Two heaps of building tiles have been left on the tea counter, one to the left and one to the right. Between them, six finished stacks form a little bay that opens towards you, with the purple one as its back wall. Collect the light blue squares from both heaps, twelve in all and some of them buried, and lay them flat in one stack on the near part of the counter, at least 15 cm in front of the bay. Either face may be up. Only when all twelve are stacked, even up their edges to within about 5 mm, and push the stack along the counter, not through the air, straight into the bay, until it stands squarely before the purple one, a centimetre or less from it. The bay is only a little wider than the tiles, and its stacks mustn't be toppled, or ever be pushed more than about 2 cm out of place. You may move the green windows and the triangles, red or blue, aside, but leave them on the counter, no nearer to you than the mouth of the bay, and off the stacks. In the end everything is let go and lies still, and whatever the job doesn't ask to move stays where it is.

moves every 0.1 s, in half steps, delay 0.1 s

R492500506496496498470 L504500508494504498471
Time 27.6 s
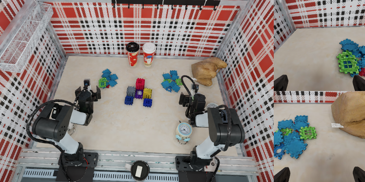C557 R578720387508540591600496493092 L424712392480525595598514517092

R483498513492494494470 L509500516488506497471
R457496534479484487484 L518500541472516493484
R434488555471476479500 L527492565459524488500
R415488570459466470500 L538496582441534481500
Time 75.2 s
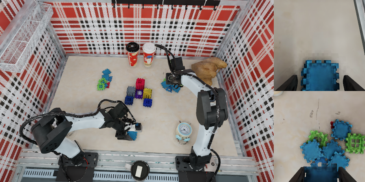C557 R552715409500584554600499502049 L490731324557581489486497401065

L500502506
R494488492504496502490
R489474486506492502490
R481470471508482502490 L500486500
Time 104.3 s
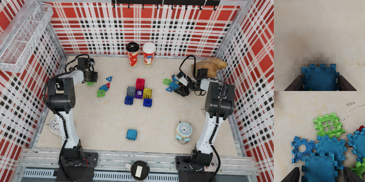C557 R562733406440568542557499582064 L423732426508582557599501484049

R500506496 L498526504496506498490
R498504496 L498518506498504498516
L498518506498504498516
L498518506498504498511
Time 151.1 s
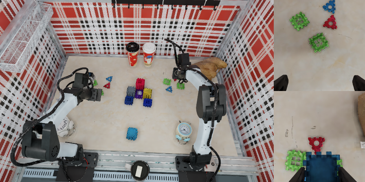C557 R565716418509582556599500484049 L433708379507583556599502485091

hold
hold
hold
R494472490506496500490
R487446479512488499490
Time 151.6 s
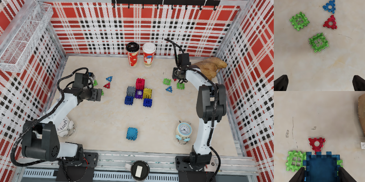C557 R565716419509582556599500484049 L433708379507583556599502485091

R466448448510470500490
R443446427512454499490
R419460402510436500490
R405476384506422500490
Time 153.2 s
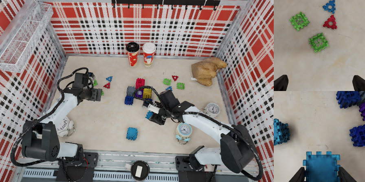C557 R514715343448583521535498594049 L433708379507583556599502485091

R449506394494468500490
R456508406494480500490
R467506429494492500490
R476500455498500500490
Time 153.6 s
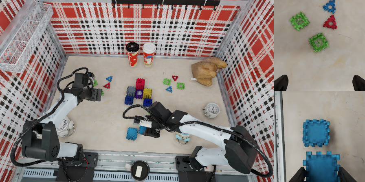C557 R503717323445584506511501599049 L433708379507583556599502485091

R487496485498506502490
R496494496500508502490
R500496502500508500490
R502496502500508500490
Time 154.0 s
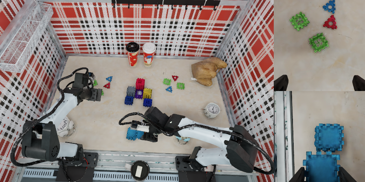C557 R502717321445583506512501599049 L433708379507583556599502485091

R502494500
R502494500
R502494500
hold
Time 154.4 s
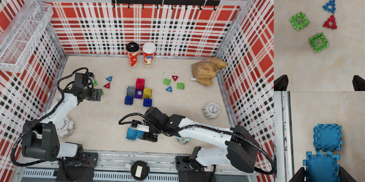C557 R502717321445583508514500599049 L433708379507583556599502485091

hold
hold
hold
R490502502
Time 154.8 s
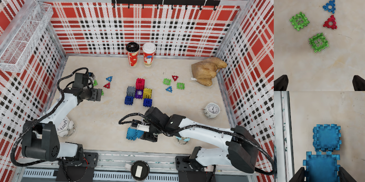C557 R502717321445583508515501599049 L433708379507583556599502485091

R476502507
R447500520
R418494536500498502490
R420502540502500506490
R435516533502500508490
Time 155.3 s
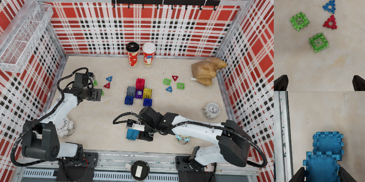C557 R495719323448585506514502599049 L433708379507583556599502485091

R465526520502500508490
R475524513502500506490
R482514509502500506490
R488510507
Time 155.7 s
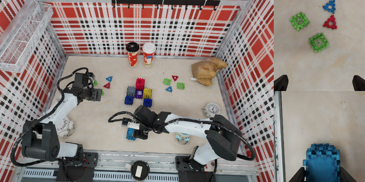C557 R491722325446584507515502599049 L433708379507583556599502485091

R492508504500500502538
R494508502500500502538
R494510502500500500524
R496510502
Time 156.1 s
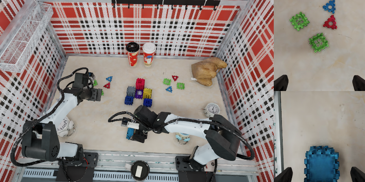C557 R490722326445583507515501599085 L433708379507583556599502485091

R496508500
R498504500
hold
hold
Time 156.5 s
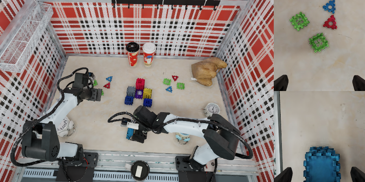C557 R489723326445583507515501599085 L433708379507583556599502485092

R500488500
R500476500
R500466502496514496500
R498454502492528494500
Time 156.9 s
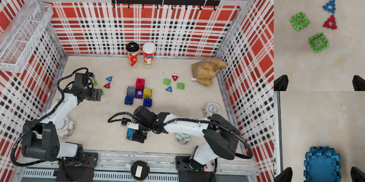C557 R490723326445584507515502599085 L433708379507583556599502485092

R498456504488552491500
R502466506483572487500
R508478508479588483500
R513486511477596481500
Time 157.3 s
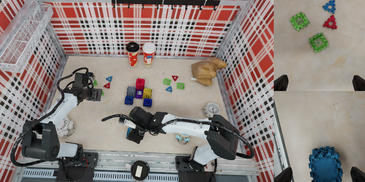C557 R488718325451586513536507593085 L433708379507583556599502485092

R517496513475600477500
R521502513475602475500
R523500511475604475500
R524500509477604475500
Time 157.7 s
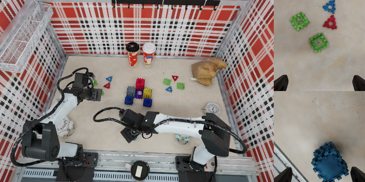C557 R487718325467592520574512567085 L433708379507583556599502485092

R528498507477604473500
R530500503477602473500
R532498501479594473500
R536498498481586473500
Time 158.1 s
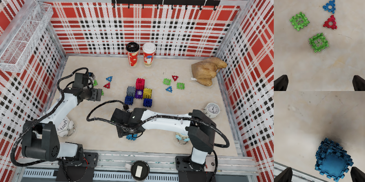C557 R486718326486597519597510524085 L433708379507583556599502485092

R534496496485566477500
R536494496489550480500
R534494496493530484500
R528492499495518488500
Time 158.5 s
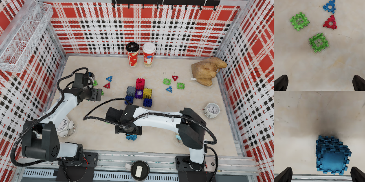C557 R487719326498599515600503493085 L433708379507583556599502485092

R522492501498510490500
R518492501498506490500
R516492501498504492500
R516494501498502492500
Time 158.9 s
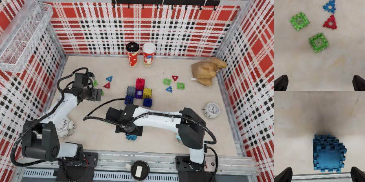C557 R488718326500599514599502488085 L433708379507583556599502485092

R516496501500502492500
R512496501
R508498504
R504500504
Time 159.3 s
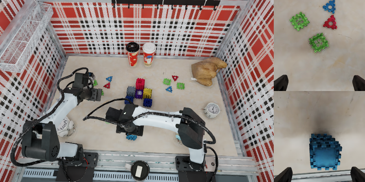C557 R489718325503599513599499487085 L433708379507583556599502485092

R502500504
hold
hold
hold
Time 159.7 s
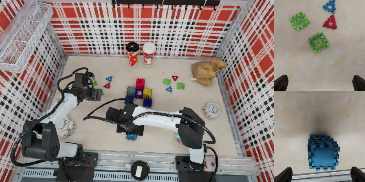C557 R490718325504599513599498487085 L433708379507583556599502485092

hold
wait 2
R498510500
R500522500
R500546500
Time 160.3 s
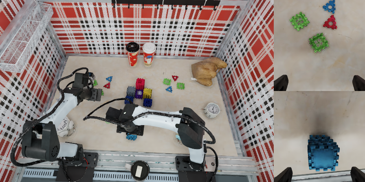C557 R490718326504599514599498486085 L433708379507583556599502485092

R504568500
R506582500
R500582502
R496568504
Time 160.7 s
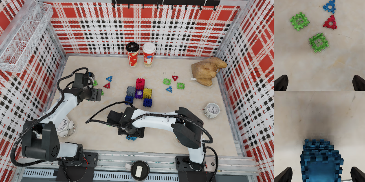C557 R491727325506599513599496486085 L433708379507583556599502485092

R492554504500498506500
R492540504500498506500
R494534502
R498526500
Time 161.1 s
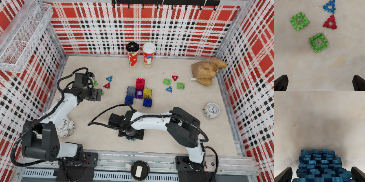C557 R491734326505599513599497486085 L433708379507583556599502485092

R502520496
R504514496
R506512496
R508510496
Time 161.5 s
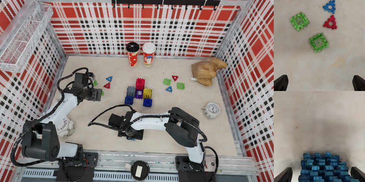C557 R490736326503599514599499486085 L433708379507583556599502485092

R508510494
R506508496498498500460
R506506496498498500460
R508506494498498498478
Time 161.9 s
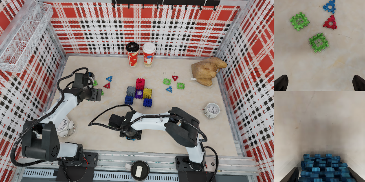C557 R490736326502599514599500486059 L433708379507583556599502485092

R508506494
R508506494
R508506494
R508506494498500498506
R508506494
R508506494
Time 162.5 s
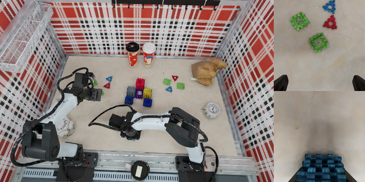C557 R490736326502599515599500486050 L433708379507583556599502485092

R508506494
R508506494
R508506494
R508506494
R508506494
R508506494
R508506494
R508506494
R508506494
R508506494
R508506494
R508506494
R504498498498500496514
R500490500498498496508
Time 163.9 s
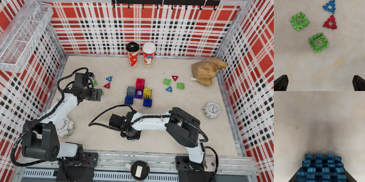C557 R490736326502599515599500486052 L433708379507583556599502485092

R502476500498500496534
R500462500498500498527
R494426500498500500516
R490396500
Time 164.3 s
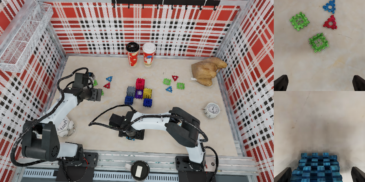C557 R491735326505599514599497486087 L433708379507583556599502485092

R490384498500490504500
R498384494498480502500
R504412490496452498500
R504440490492430496500
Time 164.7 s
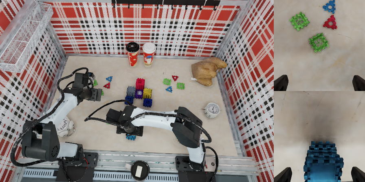C557 R489723327504599514600497492087 L433708379507583556599502485092

R504462490492412496500
R498466492490404498500
R494466494490400502500
R492466492490398502500
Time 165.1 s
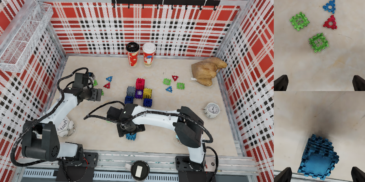C557 R490721326504599510595493530087 L433708379507583556599502485092

R490464494490396504500
R488464493492394504500
R488464495490394504500
R486464495490394504500
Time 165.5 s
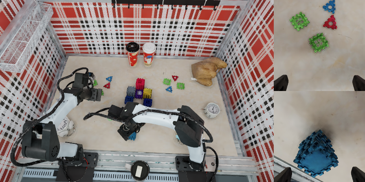C557 R491721326504600505569493572087 L433708379507583556599502485092

R484466497490404504500
R486472495492412504500
R488478493492432502500
R490484492492448502500
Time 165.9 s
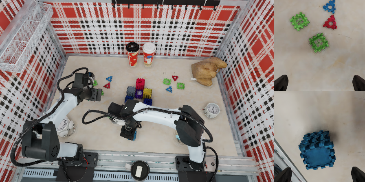C557 R490719326502600503531496595087 L433708379507583556599502485092

R490484494494468502500
R490484494494482504500
R488484495496490504500
R488484495496494506500
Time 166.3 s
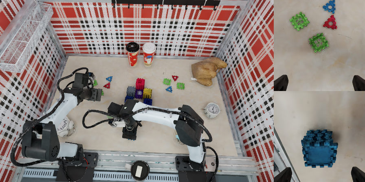C557 R490719326503600502515498599087 L433708379507583556599502485092

R486484495496496506500
R486484497496498506500
R488486497
R494492496
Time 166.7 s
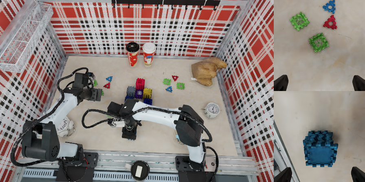C557 R489718326502600501513499599087 L433708379507583556599502485092

R500498496
hold
hold
hold
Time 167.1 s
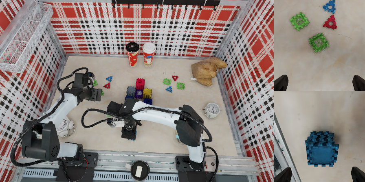C557 R489717325501600500513500599087 L433708379507583556599502485092

hold
R500514502
R500528502
R500560502
R500588502
R498596502
R492590506
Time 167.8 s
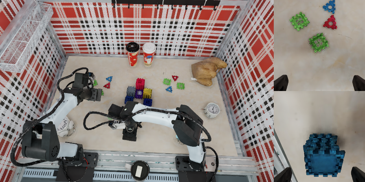C557 R490725325503600499513500599087 L433708379507583556599502485092

R486566509504500506500
R486548509504500506500
R488530507504500506500
R494520504
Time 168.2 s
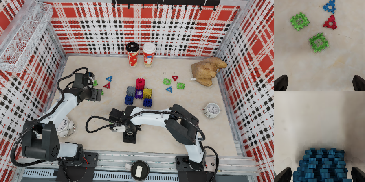C557 R489734325502600500513500599087 L433708379507583556599502485092

R500516502
R502514502
R506514500
R506514500
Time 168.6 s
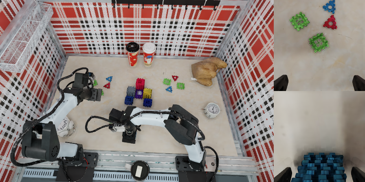C557 R488735326500600500513500599087 L433708379507583556599502485092

R506512500
R502506502
hold
hold
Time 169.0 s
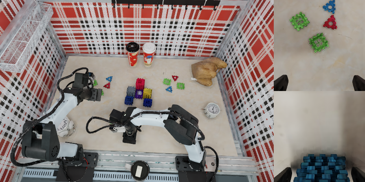C557 R489736325500600500513500599087 L433708379507583556599502485092

R502502502500500498460
R502502500500500498460
R502500500500500498477
hold
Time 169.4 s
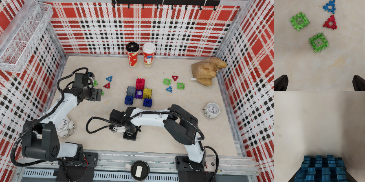C557 R489736326501600500513499599050 L433708379507583556599502485092

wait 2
R500498500500500500506
hold
R502498504502500500514
R502498508
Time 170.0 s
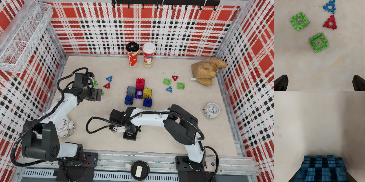C557 R489736326501600500513499599052 L433708379507583556599502485092

R503498516508500498500
R505498522512500497494
R505496528512500499500
R506496534512500499500
